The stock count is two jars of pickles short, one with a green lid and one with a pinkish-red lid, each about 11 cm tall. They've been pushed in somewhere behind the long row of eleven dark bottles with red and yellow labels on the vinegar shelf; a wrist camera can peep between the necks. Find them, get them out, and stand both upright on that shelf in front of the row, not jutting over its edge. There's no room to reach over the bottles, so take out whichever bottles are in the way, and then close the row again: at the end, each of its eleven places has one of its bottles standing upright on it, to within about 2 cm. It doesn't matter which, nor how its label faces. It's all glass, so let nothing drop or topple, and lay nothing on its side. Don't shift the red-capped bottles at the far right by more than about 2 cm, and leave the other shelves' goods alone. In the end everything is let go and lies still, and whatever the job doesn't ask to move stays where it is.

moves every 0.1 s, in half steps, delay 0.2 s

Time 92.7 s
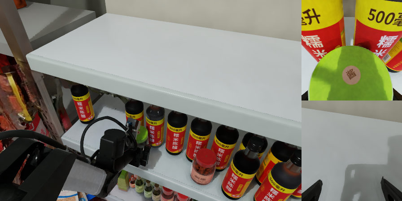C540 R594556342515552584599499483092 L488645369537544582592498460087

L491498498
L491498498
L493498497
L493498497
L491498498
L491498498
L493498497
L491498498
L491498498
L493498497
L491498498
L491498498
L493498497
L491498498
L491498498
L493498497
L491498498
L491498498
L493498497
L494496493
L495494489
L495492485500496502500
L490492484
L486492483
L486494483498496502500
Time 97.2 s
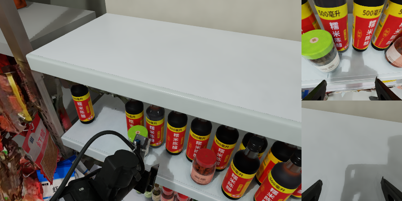C540 R594556342515552584599499483092 L497637343543547577588500452075

L528478490509490496500
L528478488511490495500
L537474484513494493500
L541474481513496493500
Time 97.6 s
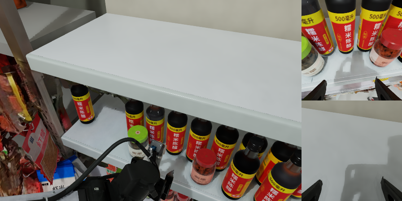C540 R594556342515552584599499483092 L507634338547544576585500447075

L543474480513494493500
L548472477513494493500
L548474477513494493500
L546474476513494493500
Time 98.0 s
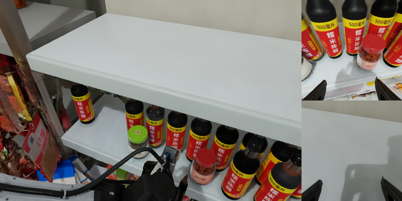C540 R594556342515552584599499483092 L517631332552539576582500443075

L547474473514492491500
L548472475514492491500
L548474475515492493500
L549472473515492493500
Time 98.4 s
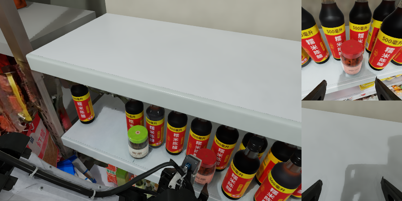C540 R594556342515552584599499483092 L529629326556534576580501440075

L551472472514492491500
L552476476514492491500
L549480481515490493500
L542484485514490497500
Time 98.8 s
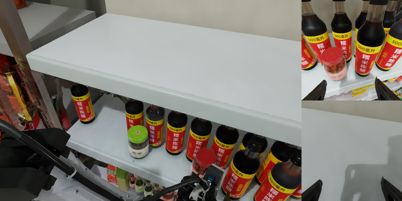C540 R594556342515552584599499483092 L541625319558527577580499439075

L532486489514492499500
L522490505511492502500
L513496520507492505500
L508498525505494505500
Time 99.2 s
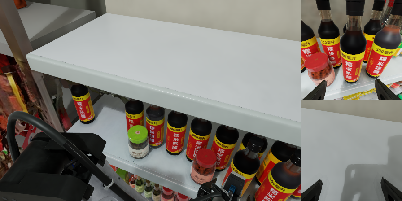C540 R594556342515552584599499483092 L550623315559521578580498440075

L508500525505494505500
L508502527503496505500
L508504525503496505500
L508502525503496503500
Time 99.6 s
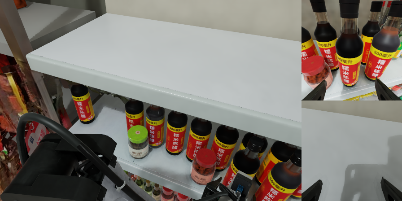C540 R594556342515552584599499483092 L553623316558520579581499441075

L507502523503496505500
L502502520503496505500
L498500517
L495500515
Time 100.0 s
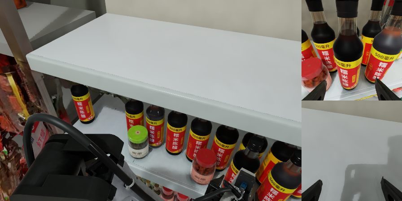C540 R594556342515552584599499483092 L555624318558521579581499441075

L493500516
L493500514
L493500514
L493500514
L493500514
L493500514
L493500514
L494500511
L496500509
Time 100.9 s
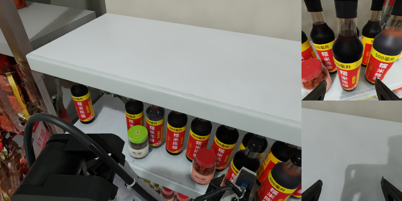C540 R594556342515552584599499483092 L555624319558521579581500441075

L495500505
L497500505
L497500503
L497500503
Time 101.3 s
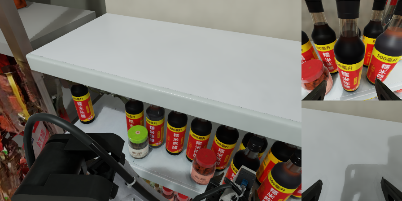C540 R594556342515552584599499483092 L555624319557521580581501442075

L497500503
L497500503
L497500505
L497500503
L497500503
L497500503
L497500503
L497500503
L497500503
L497500503
L508504519
L518508535
L530514545
L542516542498506502500
L542514534498510502500
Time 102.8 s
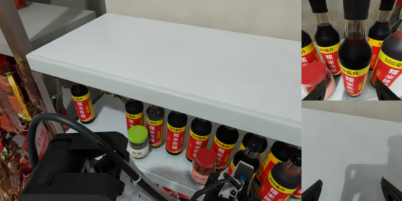C540 R594556342515552584599499483092 L556624324554520582583502445075

L541510528498510500500
L536510525498508500500
L530510524498506500500
L521508514
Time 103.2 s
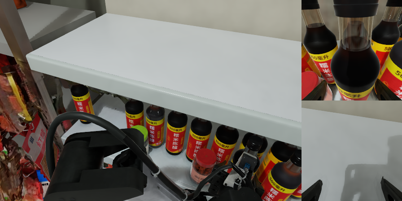C540 R594556342515552584599499483092 L561626331554521581583502444075

L514504507
L511502502500504498460
L508500500500504498460
L504502501500502500460
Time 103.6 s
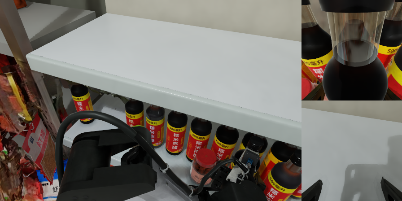C540 R594556342515552584599499483092 L563628334555522580582502443070

L504500501500502498460
L504500501500502498460
L505466503502498489490
L505430503502494479490
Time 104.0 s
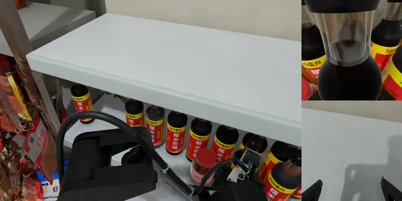C540 R594556342515552584599499483092 L564628333556522580582503442064

L501402485502500473490
L495374468503506467490
L476370448503518467490
L460374429503530467490
L466398438502526471490
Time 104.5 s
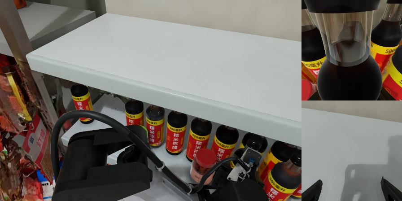C540 R594556342515552584599499483092 L563625333557522579581503441064

L455426453503528477490
L442442460502530481490
L430444462502532481490
L430432472503530477490
